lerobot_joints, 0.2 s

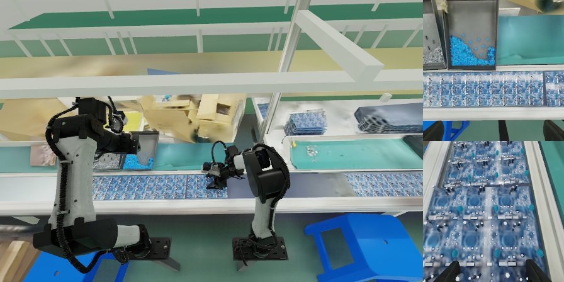R joints 14 108 51 -22 -51 -70, 281 -24 9, -7 79 -62, 100 2 -8, 62. L joints 12 77 99 -85 5 11, 272 271 294, 46 1 -89, -1 -100 -1, 94. Camera -129 -59 793, 65 2 -76, 0 -100 -2
{"right_j1.pos": 13.8, "right_j2.pos": 107.6, "right_j3.pos": 51.3, "right_j4.pos": -22.0, "right_j5.pos": -51.1, "right_j6.pos": -69.7, "right_grip.pos": 66, "left_j1.pos": 12.0, "left_j2.pos": 76.7, "left_j3.pos": 98.6, "left_j4.pos": -84.7, "left_j5.pos": 5.1, "left_j6.pos": 11.3, "left_grip.pos": 100}

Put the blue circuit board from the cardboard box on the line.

{"right_j1.pos": 16.0, "right_j2.pos": 106.7, "right_j3.pos": 49.2, "right_j4.pos": -16.3, "right_j5.pos": -46.3, "right_j6.pos": -66.5, "right_grip.pos": 55, "left_j1.pos": 12.0, "left_j2.pos": 76.7, "left_j3.pos": 98.6, "left_j4.pos": -84.7, "left_j5.pos": 5.1, "left_j6.pos": 11.3, "left_grip.pos": 100}
